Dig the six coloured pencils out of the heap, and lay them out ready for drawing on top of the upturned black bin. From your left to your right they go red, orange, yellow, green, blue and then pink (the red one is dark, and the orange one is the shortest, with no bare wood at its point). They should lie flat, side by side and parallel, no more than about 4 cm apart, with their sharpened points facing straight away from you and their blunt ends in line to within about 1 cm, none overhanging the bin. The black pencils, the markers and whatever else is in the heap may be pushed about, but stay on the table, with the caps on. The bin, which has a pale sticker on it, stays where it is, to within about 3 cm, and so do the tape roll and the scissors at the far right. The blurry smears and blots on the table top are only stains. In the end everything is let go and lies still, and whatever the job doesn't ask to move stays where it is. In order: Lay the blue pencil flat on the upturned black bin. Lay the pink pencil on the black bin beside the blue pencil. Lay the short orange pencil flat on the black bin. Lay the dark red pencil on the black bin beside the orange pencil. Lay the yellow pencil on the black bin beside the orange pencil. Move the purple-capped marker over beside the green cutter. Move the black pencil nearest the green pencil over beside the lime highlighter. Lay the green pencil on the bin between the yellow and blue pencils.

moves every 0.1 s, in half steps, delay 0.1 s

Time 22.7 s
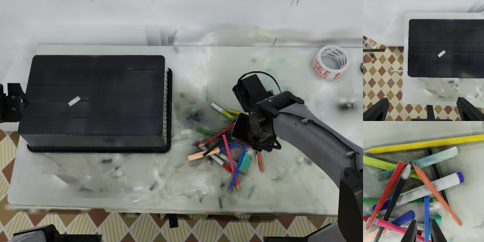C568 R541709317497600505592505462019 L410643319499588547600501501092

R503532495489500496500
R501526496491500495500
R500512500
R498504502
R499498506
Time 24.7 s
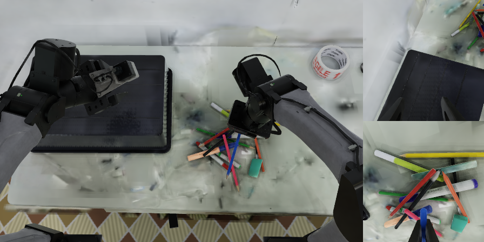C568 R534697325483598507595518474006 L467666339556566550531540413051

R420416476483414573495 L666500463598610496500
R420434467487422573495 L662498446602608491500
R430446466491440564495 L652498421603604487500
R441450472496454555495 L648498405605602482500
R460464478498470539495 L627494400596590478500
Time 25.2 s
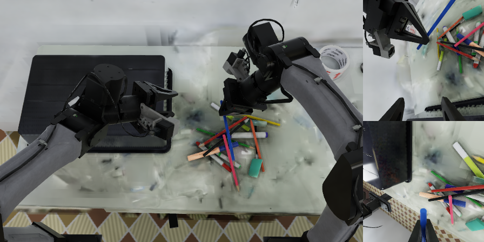C568 R521682328449585489584552511006 L497675328584545529478578442051

R477474483498482527495 L607492403587578475500
R488482486496490517495 L588488436564552478500
R490486489496494515495 L580486466544532481500
R493486491496496513495 L571488489528518486500
R493488493498496510495 L565488502519510489500
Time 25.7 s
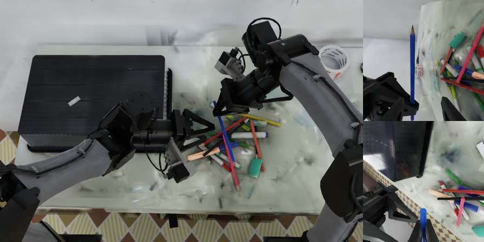C568 R518680326442580484578560519006 L515680312595531508470594485051

R495490495497496509495 L546476511515504490500
R497492496499498506495 L529470516513500490500
R498496498 L516472516511498492500
L513478516509498493500
L512478514509498495500
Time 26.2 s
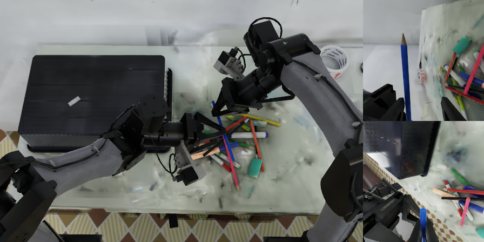C568 R517678326439577482574564519006 L521681311596529505472595489051

L512480514507498495500
L510484513505498495500
L507492507
L504500501
hold
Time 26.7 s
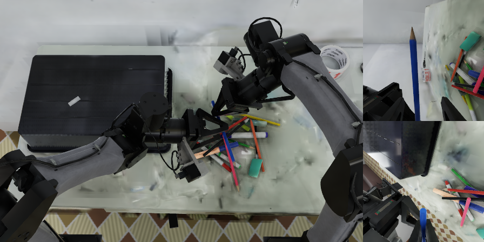C568 R517678326438577482574564519006 L522678313596526507474596492051

hold
hold
hold
hold
L501494506496498501481
L502486512492496501481
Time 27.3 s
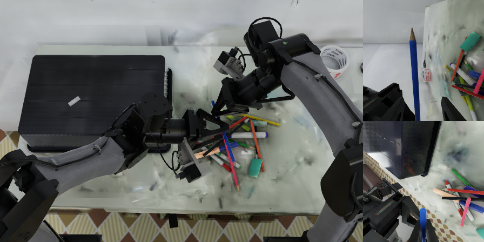C568 R517678326438577482574564519006 L522678313596526506475596493046

L501488510492496501490
L497500505490496503500
L492514499491496505500
L492514499491496505500
L492514499491498505468
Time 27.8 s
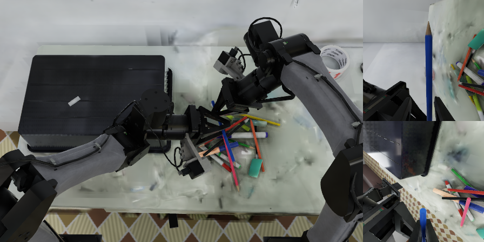C568 R517678326438577482574564519006 L524674314597524508477597493032

L491514497493498505468
L494504499496498503487
L496498499498500500494
L496498499498500500494
L496498499500500500494
R502500500500500498525 L497498496
R502500500500500498525 L497498496
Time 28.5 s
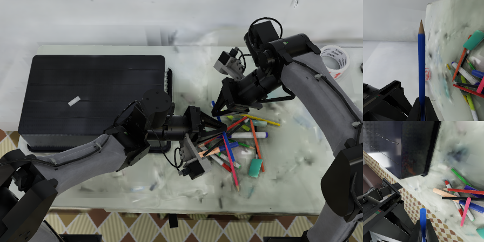C568 R517678326438577482574564519009 L523677314596527508474596489007

R502500500500500500518 L497498496
L497498496
R512484502 L486494498490494501494
R523468507 L474492500479488505494
R556442510 L450490505455472511494
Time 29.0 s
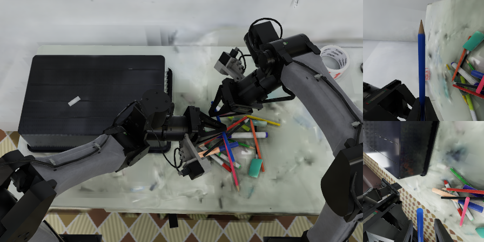C568 R518679325439577482575564518030 L523676314596527508474596487007

R585420516506498501500 L430492517436458516494
R626436504512500498500 L411506529410440521494
R645462481512496498500 L408518536396428523494
R617476458508492499500 L413530537386420525494
R586470451510488499500 L417526541386414523494
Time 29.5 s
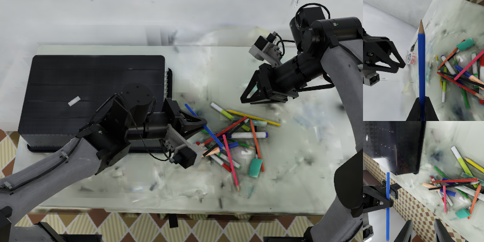C568 R538670330438577489576563517030 L510672316589541521477579442007

R540470458508486501500 L417518543391406518494
R513474466506486501500 L415516539395400518494
R502482473502490502500 L412516533399394517494
R501484478502494502500 L412514533404390518494
R501484480 L410520534410384517494
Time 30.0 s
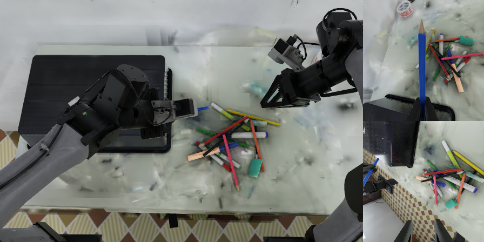C568 R546668327438578489575562522030 L497672324568566532518527405007

R501484480 L410532536412380521494
R500482484 L408548534416374523494
R500486486 L408552536423372526494
R500494488 L411556538433372526494
R501498490494500501500 L415556541444372529494
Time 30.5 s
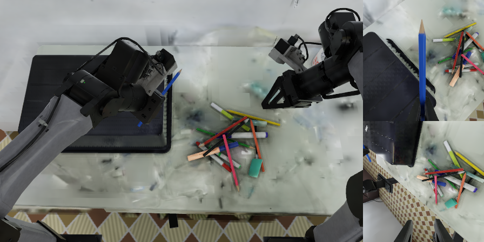C568 R546666325438578491574562526030 L484673332537587533578490438007

R501500490492500501500 L429564537456392529494
R501498490492500501500 L440566531466410527494
R501498490492500501500 L454566517473440524494
R501498490492500501500 L465562509479464521494
R501498490492502501500 L475544506486480516494
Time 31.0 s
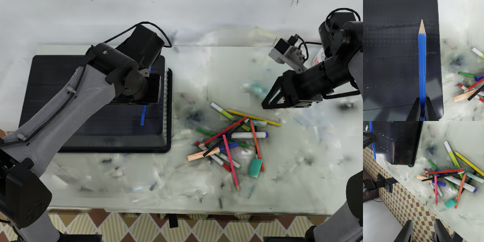C568 R546666326438578491574562527030 L475683339509597523600493494007

R499498490492502501500 L479528507492490513494
R499498490492500501500 L483518509496494511494
R498498488492500501500 L485516508496496511494
R498498488492500501500 L485516508496498511494
R498498488492500501500 L485516508495498509494
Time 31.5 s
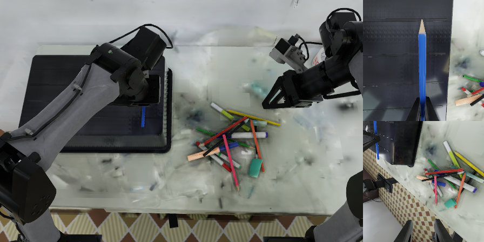C568 R546666326438578491574562526030 L475685339506597522600494498007

R498498488492500501500 L487516506495500509494
R498498488492500501500 L488512502497500507494
R498498488492500499500 L494504501
R498500488492500499500
R498500488492500499500
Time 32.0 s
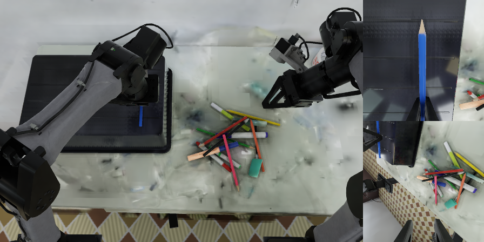C568 R546666326438578491574562527030 L473687340502598520600498499007

R500502486490500499500
R500502486490500499500
R500502486490500499500
R500502486490500499500
R500502484492500499500
R500500484492500499500
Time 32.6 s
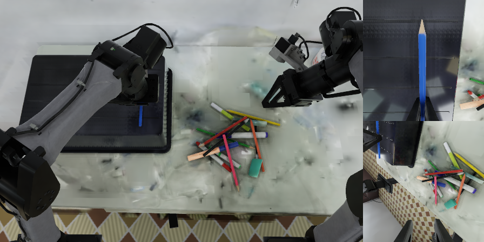C568 R546666326438578491574562527030 L473686340502598520600498499007

R500500484492500499500
R500500484492500499500
R500500484492500499500 L500510502496500501494
R500500484492502499500 L498520502494498503494
R502500486492502499500 L498528502492498503494
R502500486492500499500 L498530498492500503494
R502500484492500501500 L498524498494500503494
R500500484492500501500 L499518496494500503494
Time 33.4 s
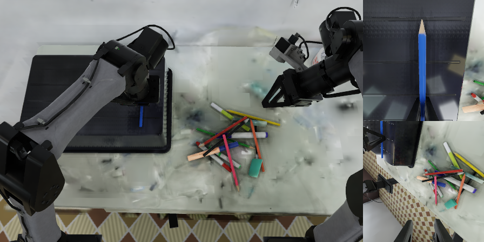C568 R546666326438578491574562526030 L473690341500599517600500499007

R500498484492500499500 L499514496
R500500484492500499500 L499510496
R500500484492500499500 L499506496
R502500486494500501500 L499506496
R500500486494500501500 L500504498498500500514
R500500484492500499500 L500504498498500500512
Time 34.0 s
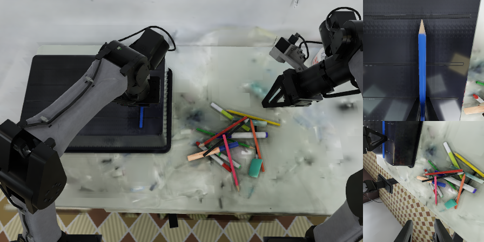C568 R546666326438578491574562526030 L473691340499599516600501499007

R500498486494500501500 L500504498498500500510
R500496486 L502504498
R500496486 L502490498502500498500
R500496488 L502476498505500495500
R500496488 L500456498511500492500
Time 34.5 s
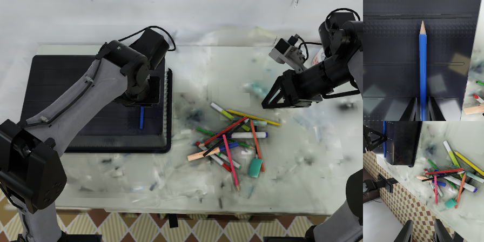C568 R546667326438578490574562525030 L473691340499599516600501499018

R498496488 L500438498515500490500
R500496488 L501422496518500487500
R500494488 L501406494522502485500
R498494488 L517412491523524491506
R498494488 L533428489522544497506
R500496488 L560448485520576509500
